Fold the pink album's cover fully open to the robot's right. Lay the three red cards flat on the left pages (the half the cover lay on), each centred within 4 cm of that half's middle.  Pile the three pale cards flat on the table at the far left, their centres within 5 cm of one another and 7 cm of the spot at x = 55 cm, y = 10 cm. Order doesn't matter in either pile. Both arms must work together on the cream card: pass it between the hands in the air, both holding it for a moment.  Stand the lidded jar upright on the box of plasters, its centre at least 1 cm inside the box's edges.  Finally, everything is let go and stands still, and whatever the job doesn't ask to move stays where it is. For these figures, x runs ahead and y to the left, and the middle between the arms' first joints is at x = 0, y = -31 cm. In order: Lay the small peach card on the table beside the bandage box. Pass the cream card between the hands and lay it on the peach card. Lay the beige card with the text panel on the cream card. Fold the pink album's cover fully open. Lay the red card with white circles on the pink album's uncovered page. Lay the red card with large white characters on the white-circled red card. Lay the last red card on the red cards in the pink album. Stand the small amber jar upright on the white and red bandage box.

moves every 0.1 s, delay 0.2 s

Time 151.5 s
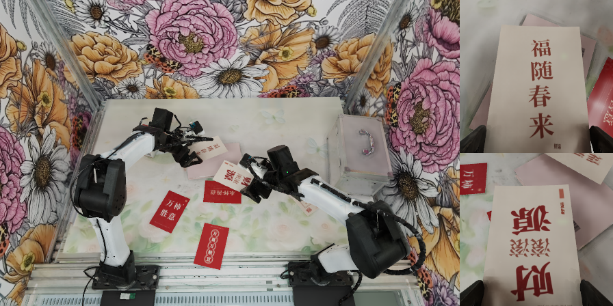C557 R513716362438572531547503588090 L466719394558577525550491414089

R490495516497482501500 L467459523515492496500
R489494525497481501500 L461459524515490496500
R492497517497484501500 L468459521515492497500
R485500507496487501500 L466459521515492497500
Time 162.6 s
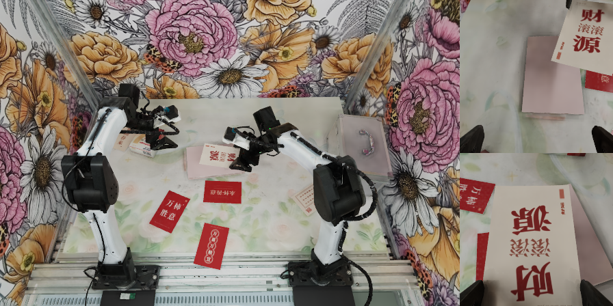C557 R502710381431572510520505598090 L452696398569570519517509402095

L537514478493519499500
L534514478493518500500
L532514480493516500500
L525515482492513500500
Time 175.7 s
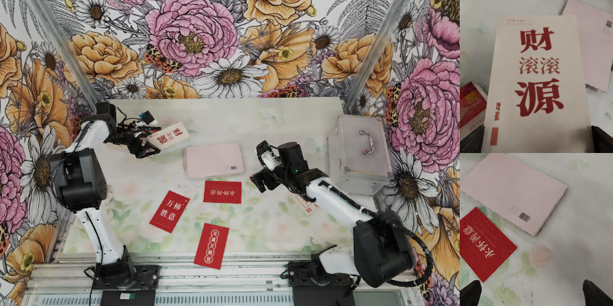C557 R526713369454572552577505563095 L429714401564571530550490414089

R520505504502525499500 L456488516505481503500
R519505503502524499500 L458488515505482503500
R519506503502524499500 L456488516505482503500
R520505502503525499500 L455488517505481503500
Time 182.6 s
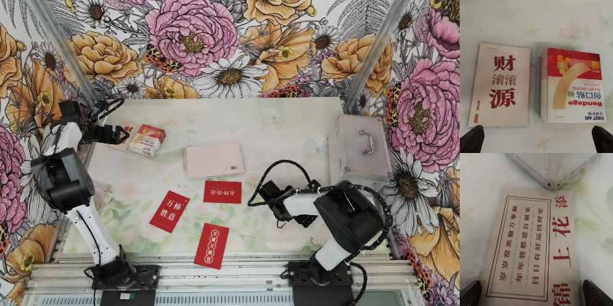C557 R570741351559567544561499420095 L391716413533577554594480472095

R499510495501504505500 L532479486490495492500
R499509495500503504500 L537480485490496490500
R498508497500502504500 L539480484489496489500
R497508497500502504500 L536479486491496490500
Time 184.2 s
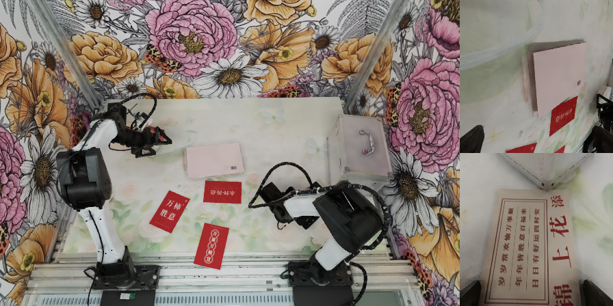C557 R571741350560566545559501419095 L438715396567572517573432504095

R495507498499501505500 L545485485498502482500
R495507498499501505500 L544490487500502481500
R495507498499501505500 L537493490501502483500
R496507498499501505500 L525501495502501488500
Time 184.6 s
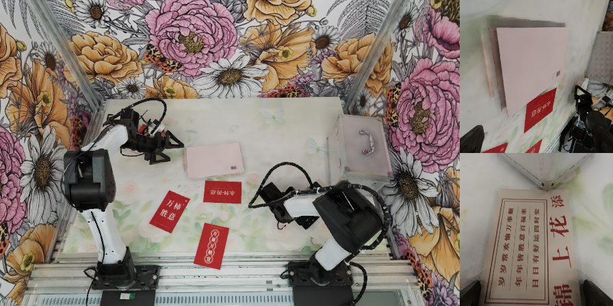C557 R571741350560566545559501419095 L451716391577562511562422510095

R495507498499501505500 L515504501505501491500
R495507498499501505500 L509510502505501494500
R495507498499501505500 L506509501504501495500
R495507498499501505500 L505511500502501497500
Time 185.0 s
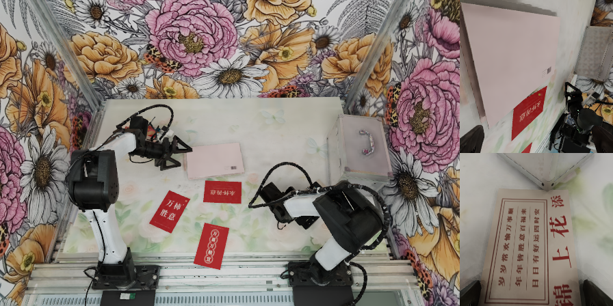C557 R571741350560566545559501419095 L458720388583555510554416511095

R495507498499501505500 L505512499502501497500
R496507498499501505500 L504512498501501497500
R495507498499501505500 L504512497501501497500
R495507498499501505500 L504510497
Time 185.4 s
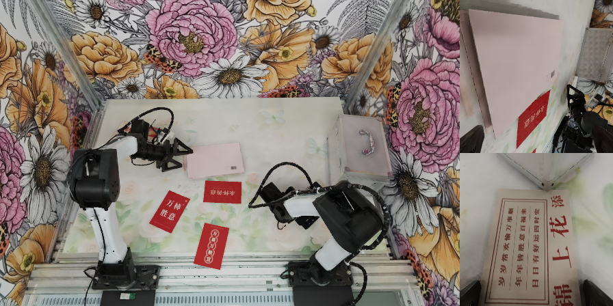C557 R571741350560566545559501419095 L458724389584553511552415510095

R495507498499501505500 L504508497
R495507498499501505500 L504507498
R495507498499501505500 L504508497
R495507498499501505500 L504506496
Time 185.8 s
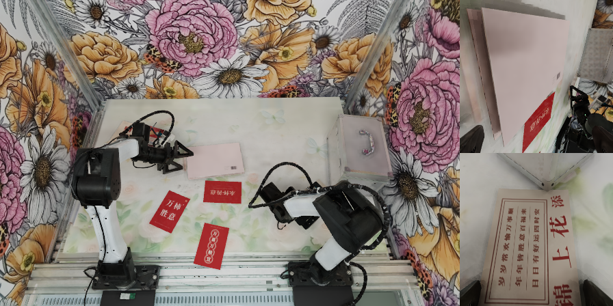C557 R571741350560566545559501419095 L458727389584553511552415509095

R495507498499501505500 L504504496
R495507498499501505500 L504501496
R495507498499501505500 L504500496
R495507498499501505500 L504500496
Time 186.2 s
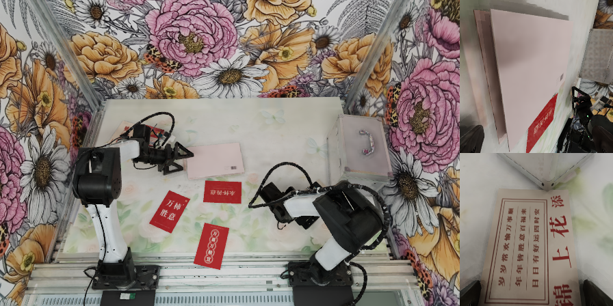C557 R571741350560566545559501419095 L458729389584553512552415509095

R495507498499501505500 L504500495
R495507498499501505500 L504500496
R495507498499501505500 L503500497
R496507498499501505500 L502499499
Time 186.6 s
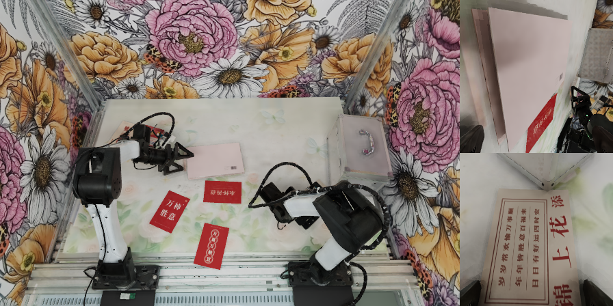C557 R571741350560566545559501419095 L458729389585552512551415509095

R495507498499501505500
R495507498499501505500
R495507498499501505500
R495507498499501505495 L504500500
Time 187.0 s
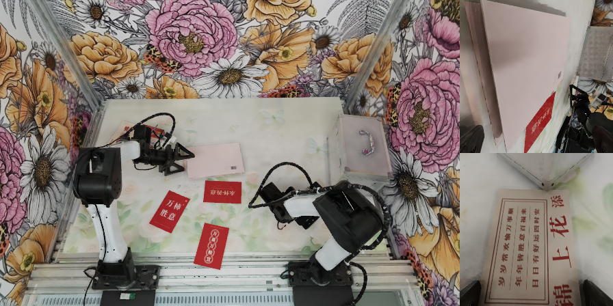C557 R571741350560566545559501419095 L459729388585551511550414509095

R496507498499501505495 L509500500
R495507498499501505494 L513500501
R495507499499501505494 L513500502
R495508499498500505494 L511499504
R494508499498500505494 L508499504
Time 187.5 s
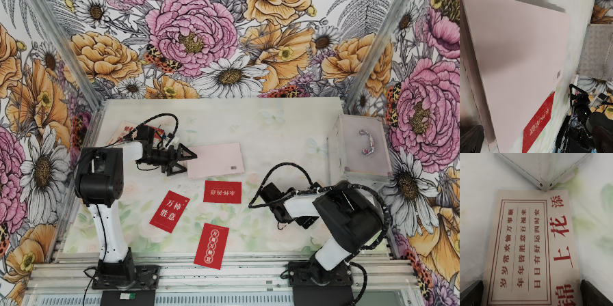C557 R571741350561566544558501419090 L462729388586550509550414508095

R494508499498500505507 L504499504
R494508499498500505500 L501500504
R496501500497500504500 L498494504
R497494502497499503500 L498489503
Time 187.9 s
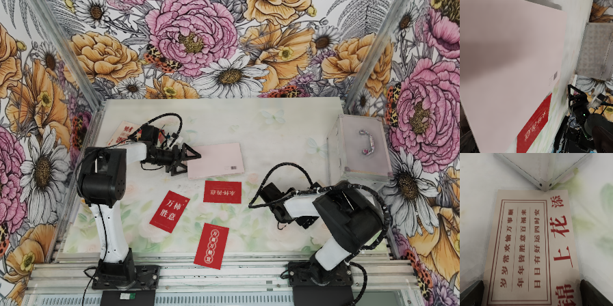C557 R572741350561566544558501419089 L465729388586550509549413508095

R497483502497499503500 L499481503
R497472501497498503500 L501472504
R497474502 L504457506502499502500
R499479504 L508443508504499502500
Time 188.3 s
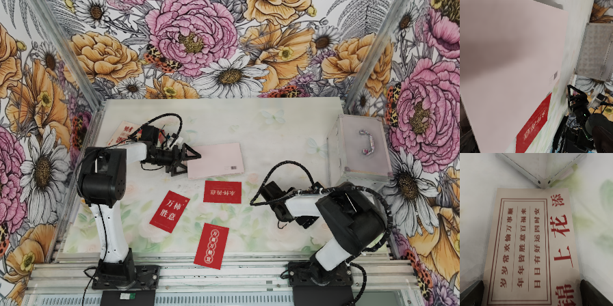C557 R571741349559569542557502418089 L465729387586550508549414510095

R501487505500498496500 L508443508505498502500
R501489506501498496500 L512445507504497502500
R500488508502498496500 L515450506502495503500
R500489508503499497500 L514456506501494503500
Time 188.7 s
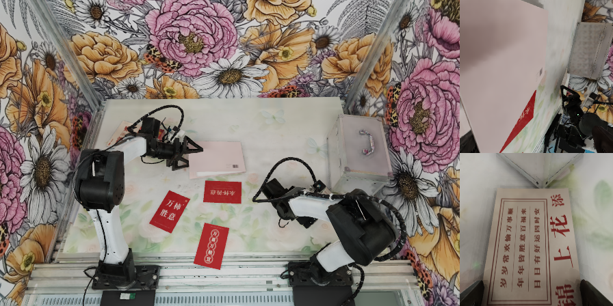C557 R571738348556572540557501418089 L468718389586550508549413509095

R501491506503499497500 L519455508502493503500
R502494504503499497500 L521452510503491502500
R501495503 L519455511503491502500
R500497502 L523454513505491502500
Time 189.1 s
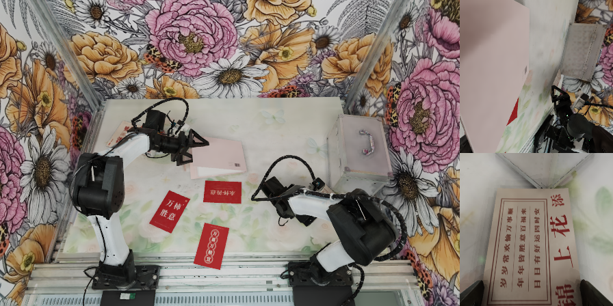C557 R570736350557571541558500419090 L474710388586550509549414511095

R500497502 L525453516506490501500
R501498502 L522457515506490501500
R501498502 L525456516507490501500
R501498502 L528455517507489501500
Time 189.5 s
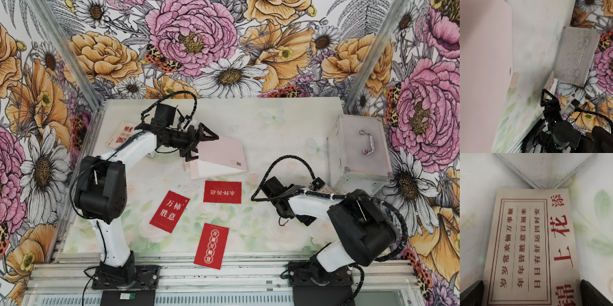C557 R570735350558570542559500419090 L484702389585552511550415516095

R501498502 L533455518508488500500
R501499502 L537458518508488500500
R501499502 L537464519506487500500
L536467522506487500500
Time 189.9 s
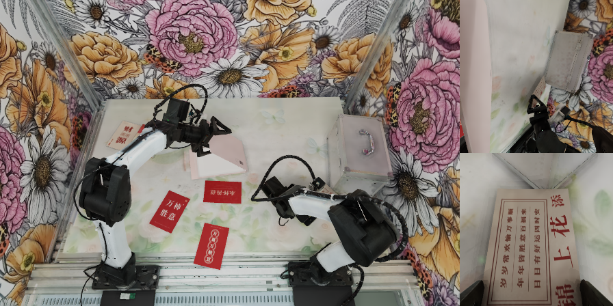C557 R570735350557570542559500419090 L495695390583553515551416518095

L537475523505486500500
L536482523504486500500
L537487523503485500500
L538487523504485500500
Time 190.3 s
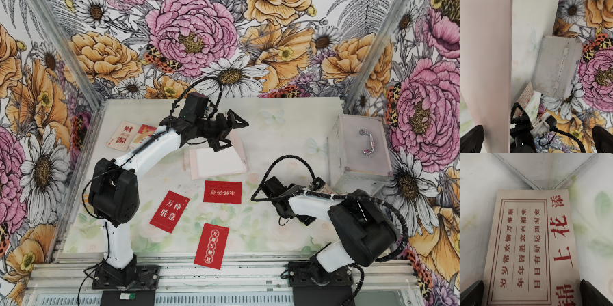C557 R571735350558570542559501419090 L509688392582553521550415519095

L538488524505485500500
L537490523505486499500
L534493523505486499500
L528495522505487499500
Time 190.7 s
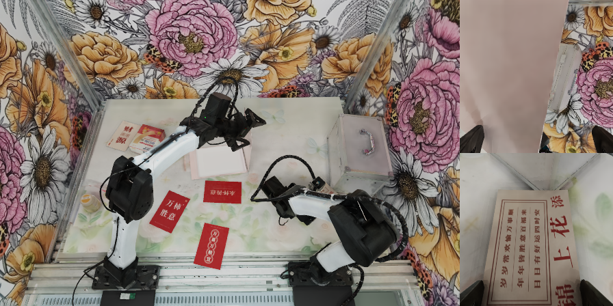C557 R571735351558569543559501419090 L523689393580554527550416523095

L522494521505488499500
R500501498 L512489519505490498500
R500501498 L509487519505492498500
L508487517505493498500
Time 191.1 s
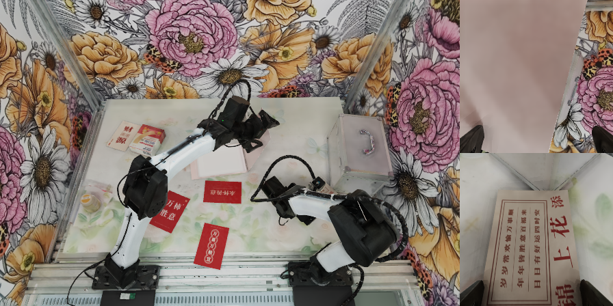C557 R571735351558569543559501419090 L533693395577556531549417526095

L509489516505493498500
L508493512504494499500
L508494511504494499500
L507492513505495499500
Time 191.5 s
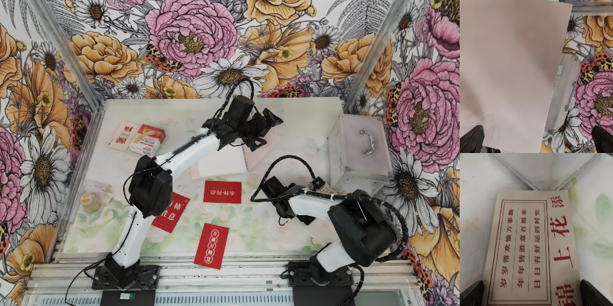C557 R571735351558569543559501419090 L537693397577555533548416526095

L506490513505494498500
L506489513505494498500
L504488512505495498500
L503486513505495498500
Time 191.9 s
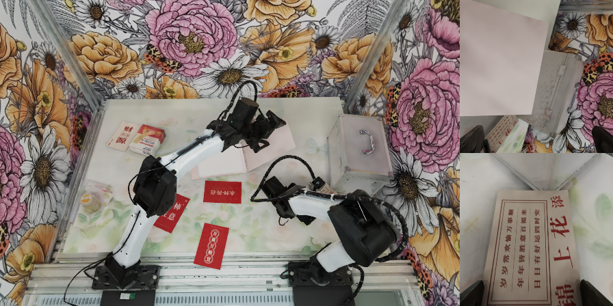C557 R571735351558569543559501419090 L539695397577555533549417527095

L501486513505495498500
L500485512505495498500
L499487511505495499500
L499487511504495499500
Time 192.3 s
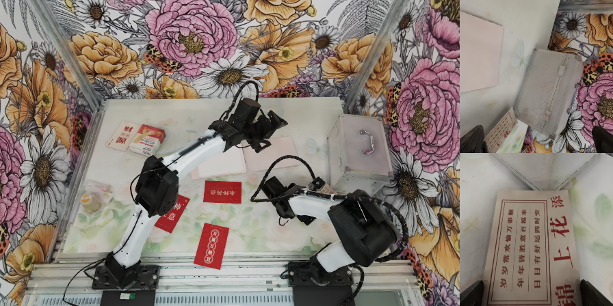C557 R571735351558569543559501419090 L540695397577555533548416526095

L499488510504496499500
L499492507503497499500
L499498504
hold
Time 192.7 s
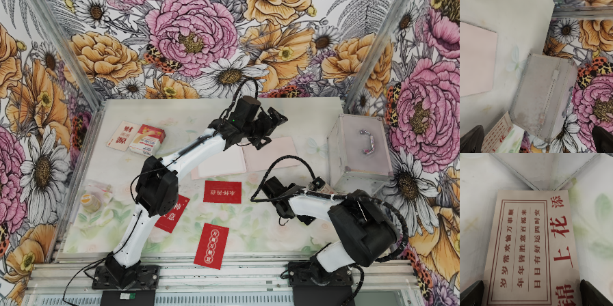C557 R571735351558569543559501419090 L540692399576553537547415525095

hold
hold
hold
R498500501
